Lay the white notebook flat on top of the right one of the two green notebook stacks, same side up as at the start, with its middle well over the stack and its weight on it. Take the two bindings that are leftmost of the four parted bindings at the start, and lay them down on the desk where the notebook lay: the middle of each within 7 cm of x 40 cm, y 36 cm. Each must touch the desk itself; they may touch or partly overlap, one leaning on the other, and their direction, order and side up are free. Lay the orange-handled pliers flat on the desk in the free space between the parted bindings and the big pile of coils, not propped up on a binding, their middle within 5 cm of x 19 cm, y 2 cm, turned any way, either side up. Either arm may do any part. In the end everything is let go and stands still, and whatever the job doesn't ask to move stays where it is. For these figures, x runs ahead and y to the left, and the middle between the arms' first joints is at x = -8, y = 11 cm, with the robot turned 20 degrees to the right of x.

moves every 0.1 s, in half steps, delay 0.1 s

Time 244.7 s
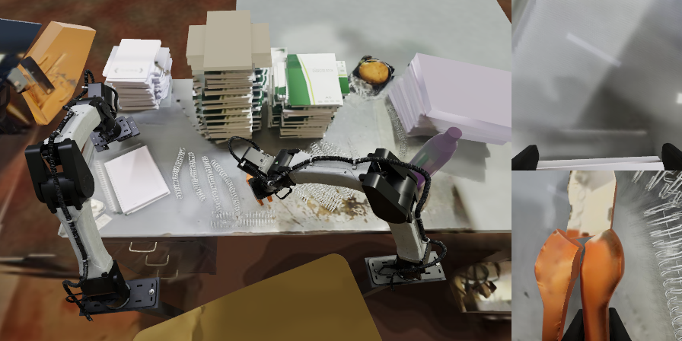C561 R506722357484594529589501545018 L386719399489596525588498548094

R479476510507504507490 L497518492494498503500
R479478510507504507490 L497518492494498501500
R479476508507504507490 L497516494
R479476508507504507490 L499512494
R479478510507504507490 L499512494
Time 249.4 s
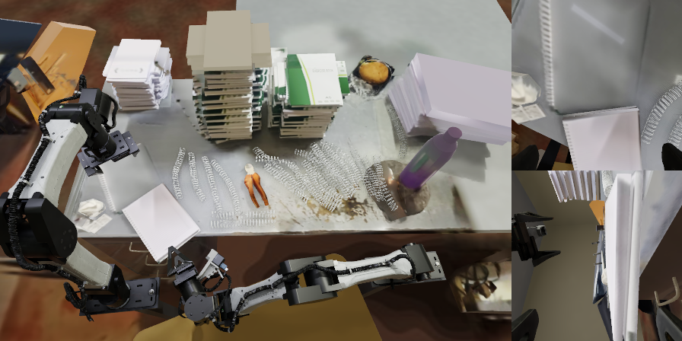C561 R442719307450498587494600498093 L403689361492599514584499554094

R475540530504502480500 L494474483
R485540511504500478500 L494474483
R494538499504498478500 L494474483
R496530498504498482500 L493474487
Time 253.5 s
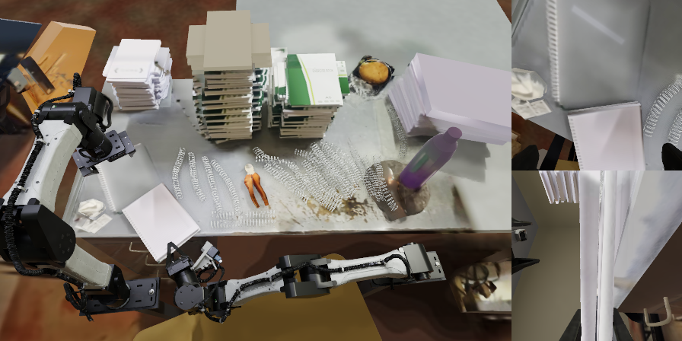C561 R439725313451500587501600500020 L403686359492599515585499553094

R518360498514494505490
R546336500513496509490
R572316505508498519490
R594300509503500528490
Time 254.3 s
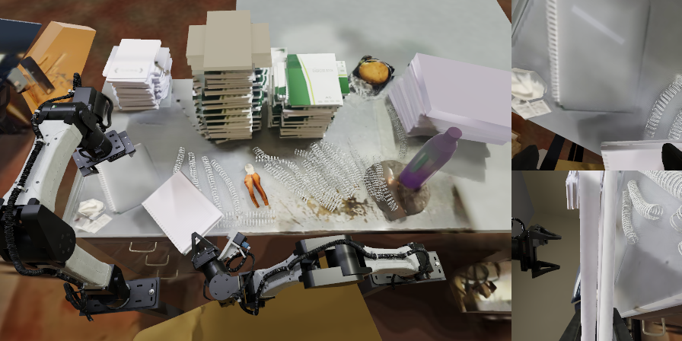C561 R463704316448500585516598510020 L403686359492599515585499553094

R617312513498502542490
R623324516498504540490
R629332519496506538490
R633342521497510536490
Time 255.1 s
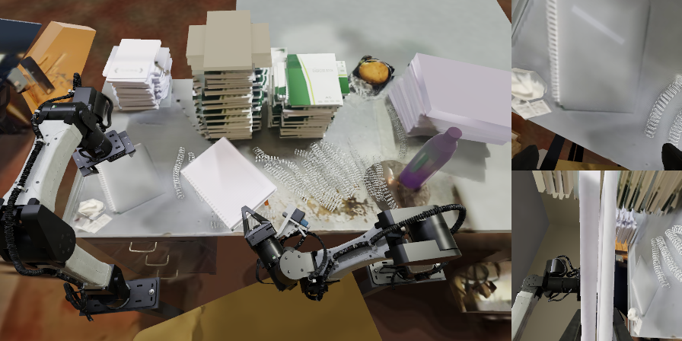C561 R497674321451495587508599511020 L402686359492599515585499553094

R649394541496522522490
R646408550496524518490
R645422562499526512490
R639440582499530508490
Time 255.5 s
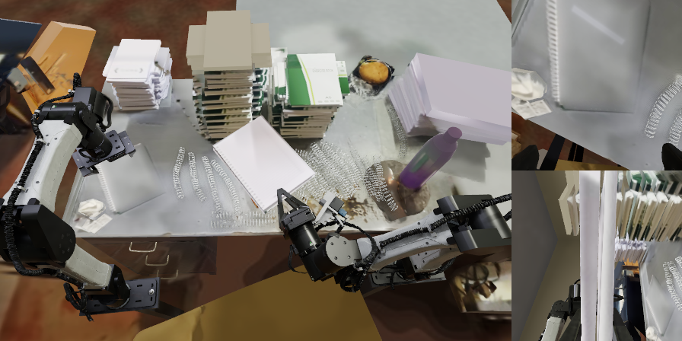C561 R520659328461492592501600509020 L402686359492599515585499553094

R630452591499532506490
R615464602502534504490
R602474604501532506490
R576482610501528506490
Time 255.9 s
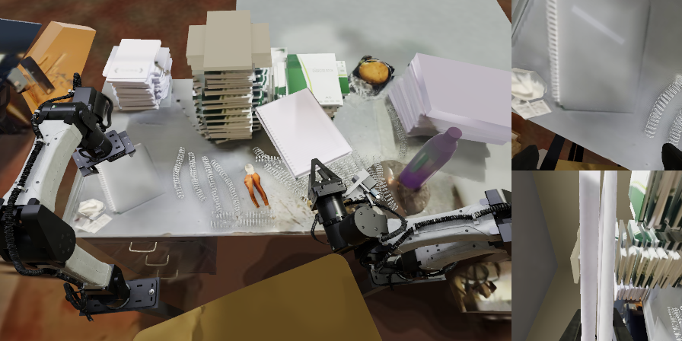C561 R537655343479492598503600509020 L402686359492599515585499553094

R554484610503522510490
R520482608505516513490
R491478610506512517490
R468470605508508519490 L525516507498508500500
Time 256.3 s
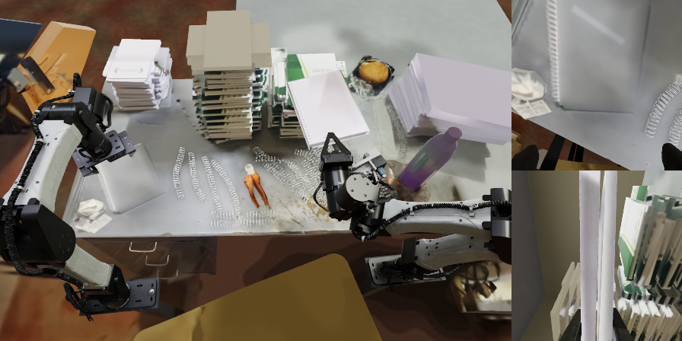C561 R547659363500495600511599505020 L402686359492599515585499553094

R464464603510508523490 L551534513498516500500
R466458601512510525490 L574550521498524500500
R468456601511512527490 L588568525496528500500
R475464592511510527490 L587582531494526499500
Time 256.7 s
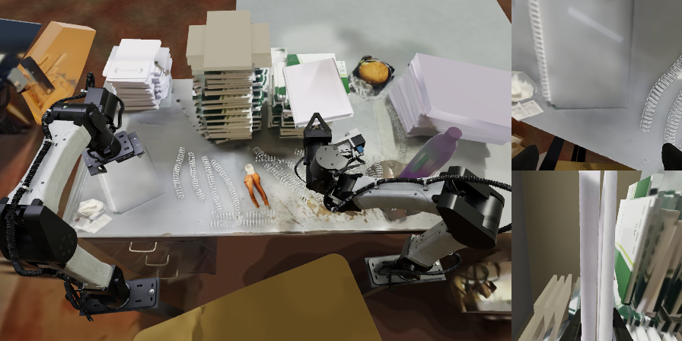C561 R540663384510497599514599502020 L412688360494599515590499543094

R480476580512510525490 L585586532494524499500
R493494554510506523490 L585584534496524498500
R499504532508502523490 L587580533498524498500
R505494513510500525490 L589580533498526498500
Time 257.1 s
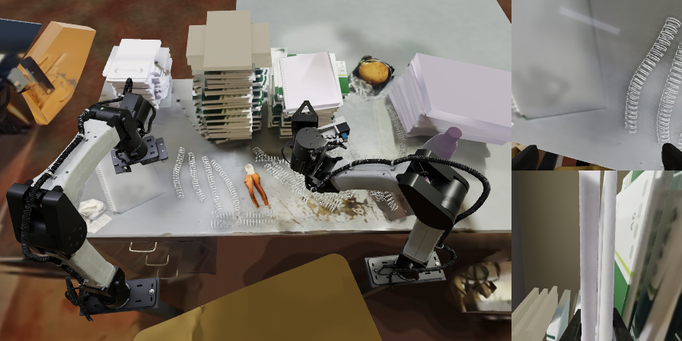C561 R537669395515498599512599500020 L425698364495599513595501530094

R505490507508500523490 L591582531498526498500
R505496507506500519490 L586578528498526498500
R508502505504500517490 L580570528498524496500
R508502505505500513490 L554548523500516496500
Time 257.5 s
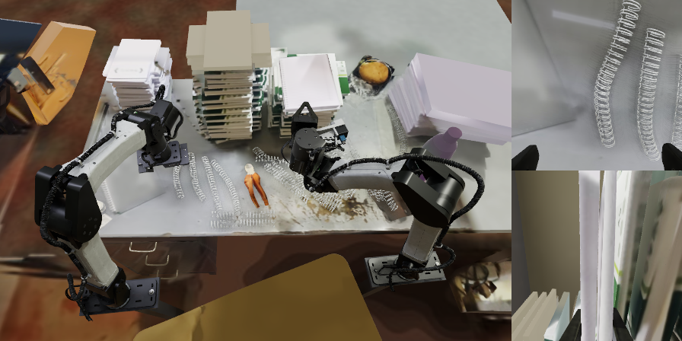C561 R537670395515498599506600501020 L437708366496599512599502517094

R506500505503500508490 L534530519503508494500
R508498503503500506490 L521514516503504494500
R508498503503500506490 L519512514503504494500
R508498503 L517512512501504494500
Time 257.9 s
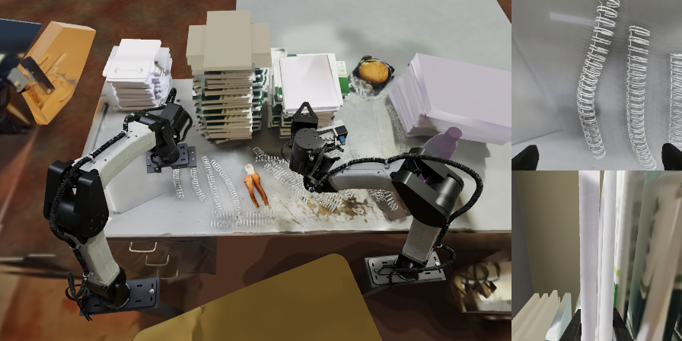C561 R537670395515498599504600501020 L439710367496599512599502514094

R508498503 L517514510
R508498503 L517514510
R508498503 L517514510
R508498503 L517514510
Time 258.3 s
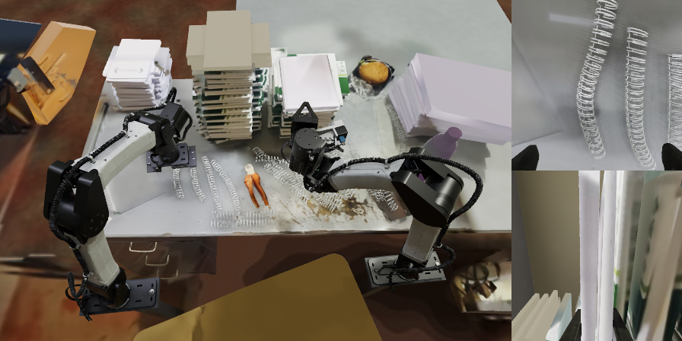C561 R537670395515498599503600501020 L439710368496599512599502513094

R506498501 L515514508
R506498501 L515516508
R506498501 L515516508
R506496501 L515516508
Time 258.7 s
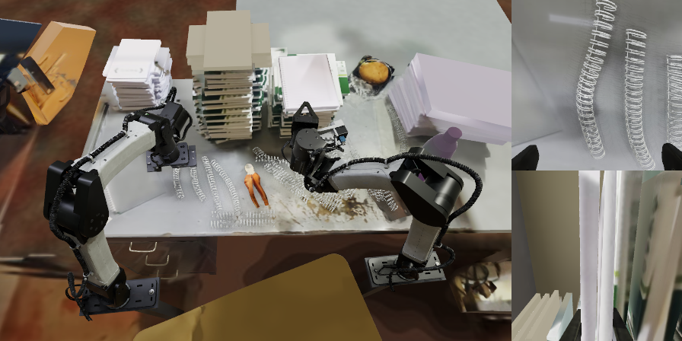C561 R537670396514498599502600502020 L439709368496599513599502513094

R506498501 L515516508
R506498499 L515516508
R504496498 L515516508
R504498498 L512512505
R504496498 L508506503
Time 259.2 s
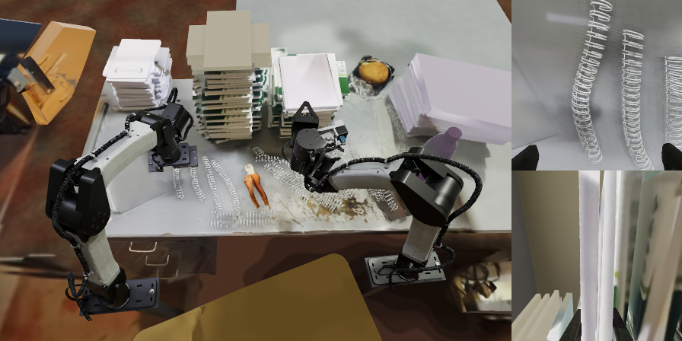C561 R537670396514497599502600502020 L440711369498599512599501513094

R504496498 L506502501
R506496499 L506500501
R506496499 L504500500
R504496498 L504500498
R506498499 L504502498
R506498499 L504502498
R506496499 L504502498
R506498499500502500514 L508520499500498500500
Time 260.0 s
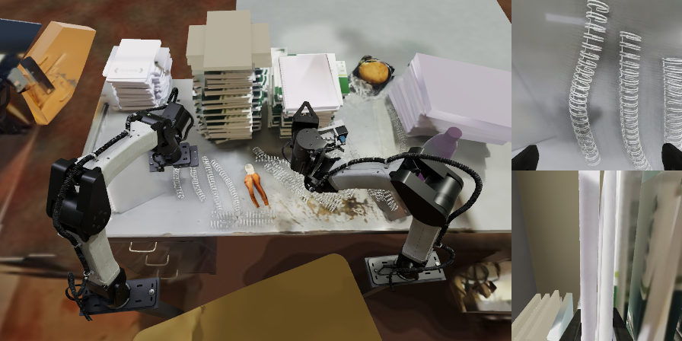C561 R537670396514497599502600502020 L441711369498599512599500513094

R504500498500502500507 L512540499
R504502498500502500526 L512560497
R500502496500502500518 L509578491
R500502496500502500511 L503578490496496502500
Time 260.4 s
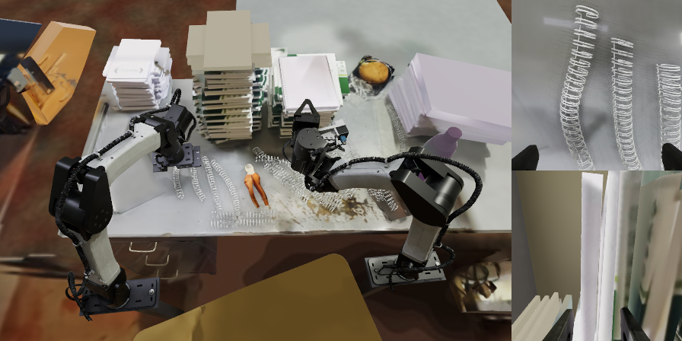C561 R537670396514497599502600502042 L443715370499599514599499511094

R500500496 L502568496498494500500
R498498476500502500507 L502558498
R495498453500502500507 L500554498
R491492429500500500509 L499542494
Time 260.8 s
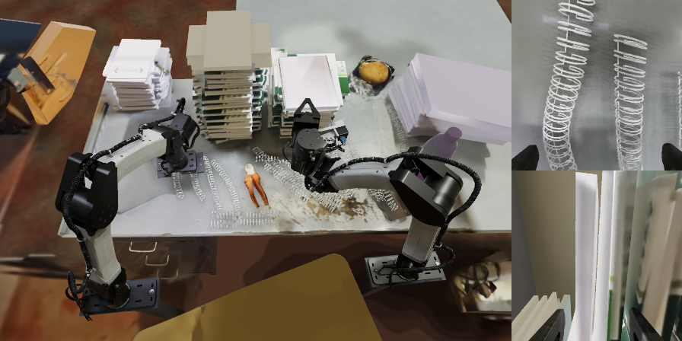C561 R538673396514498599503600501054 L443724371499599514599499512094

R487476408504502504506 L497530490
R490450397505504507500 L495522487496494502500
R496440393505506507500 L495518485496496502500
R507436410505510507500 L494518483496496502476
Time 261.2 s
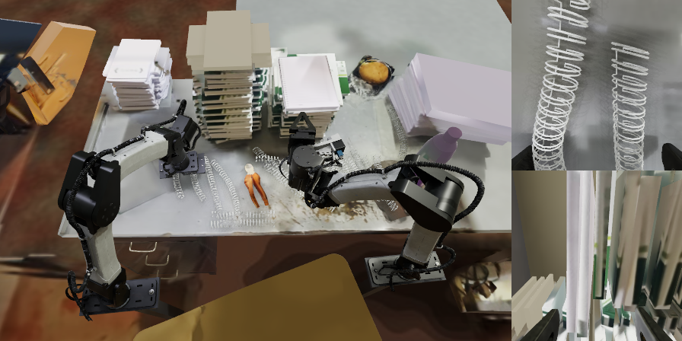C561 R533673382510499599504600501059 L444726372500599515599499512094

R513444425503512506500 L494518483496496502475
R517460451502512502500 L494518481494496501460
R519470468502510502500 L494518481494496501460
R518474478502508500500 L494518481494496501467
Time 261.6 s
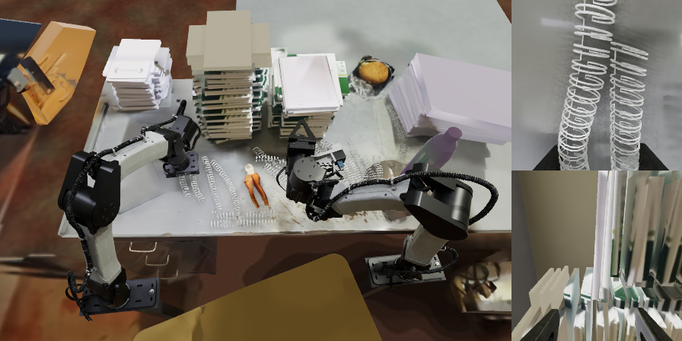C561 R532669375512497599503600502059 L444726372500599515599498512049

R516474481502506502500 L492518481494496503483
R512474481 L492518481494496503483
R512474481 L492518481494496503483
R512474481 L492518481494496503490
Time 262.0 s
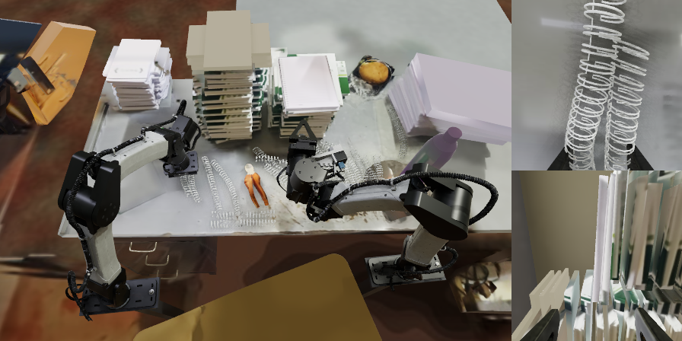C561 R533669375513497599503600502059 L444726372500599515599498512041

R510474481 L492518481494496503490
R510474481 L490494481494496503490
R510474483 L486470481494496503490
R510474483 L476444482494496501490
R510474481 L468420483496496502490
R510474483 L439420482
R510474483 L407428481
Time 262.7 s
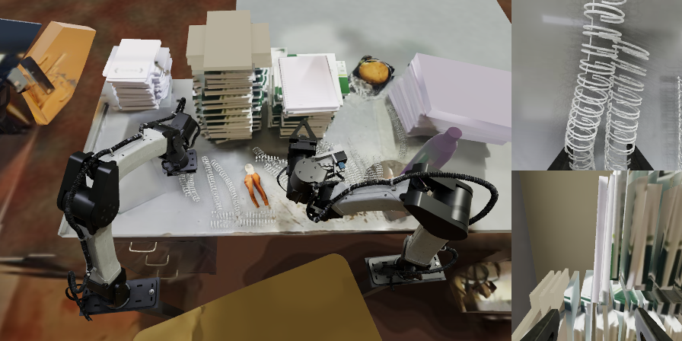C561 R533669375513497599503600503059 L442721371499599514599499512041

R510474481 L382450478
R510474481 L374476470
R510474481 L377494460492502503490
R510474483 L385498459492504501490
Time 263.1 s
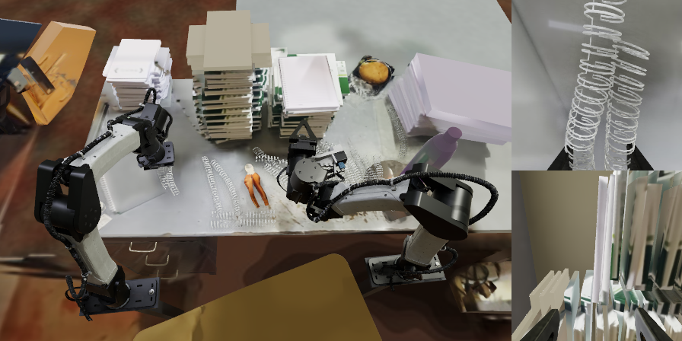C561 R533669375513497599503600503059 L423716372498599515599500516041

R510474483 L389492467496506500490
R508476485 L390488471498506500490
R507482487 L406504473500508500490
R505484486 L424522473500508498490
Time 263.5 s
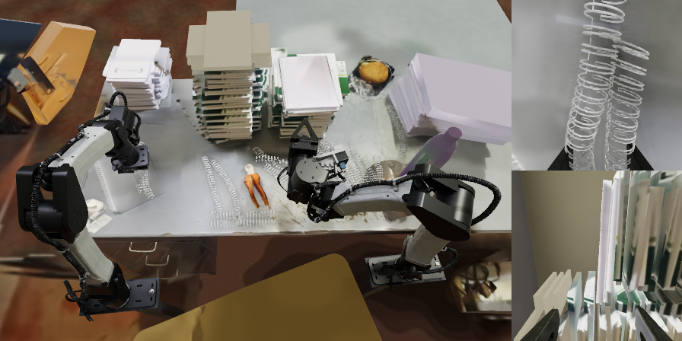C561 R534668374514497599502600503059 L406716370497599513599501517041

R505482486 L454540475500508498490
R505482486 L473546487502506498490
R505484488 L484548496504504498490
R505484488 L486552497
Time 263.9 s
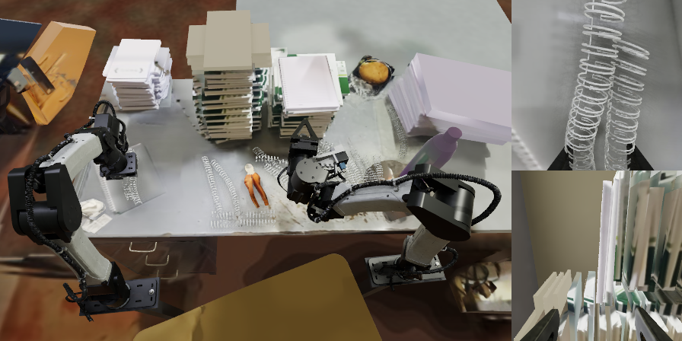C561 R534668374514497599502600503059 L399722367497599513599501513041

R505484488 L489544493
R505484488 L491532489
R505484488 L495518491
R505486488 L495514489
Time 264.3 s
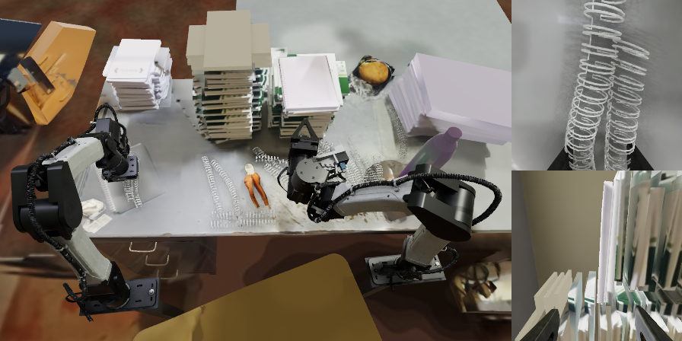C561 R534667374514497599502600503059 L398726368497599514599501513041

R503492492 L495514485496498498514
L496514483496498498514
L496514483496498498511
L496514483
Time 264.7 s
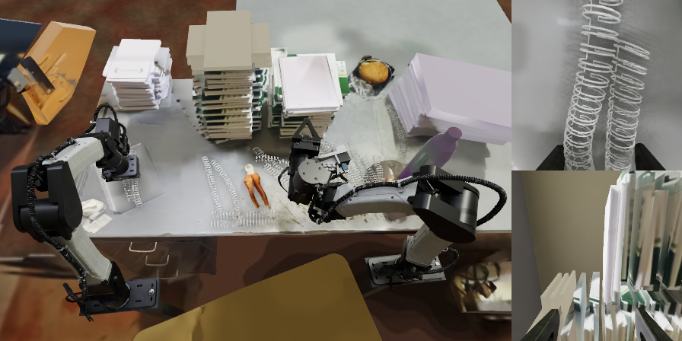C561 R534665373515496599501600503059 L398726369497599515599501512053

L496514482
L496514482496498498500
L496512483
L497508490
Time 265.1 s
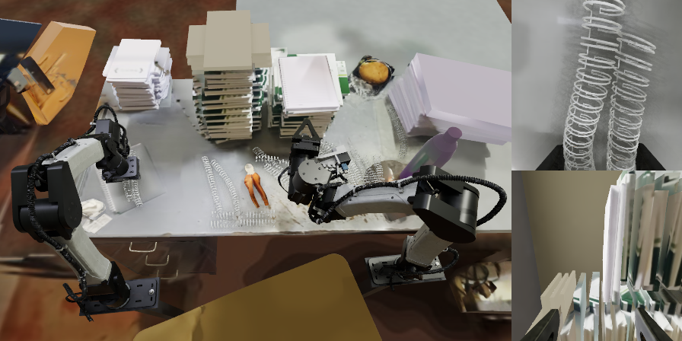C561 R534665373515496599501600503059 L397727368498599514599501513053

L497476490
L497444490
L497398488
L497354490
